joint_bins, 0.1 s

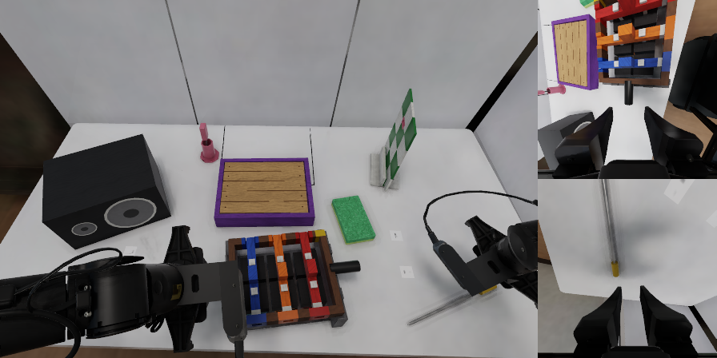R joints -18 81 -31 -29 26 -107, 229 -433 75, 23 -32 -92, 91 41 8, 29. L joints -66 74 -43 24 49 5, 167 98 144, 35 -14 -93, -93 -11 -34, 50. Camera 3 -16 637, 61 1 -79, 1 -100 0

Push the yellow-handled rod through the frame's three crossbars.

127 127 129 130 130 126 78 128 128 128 128 128 128 128
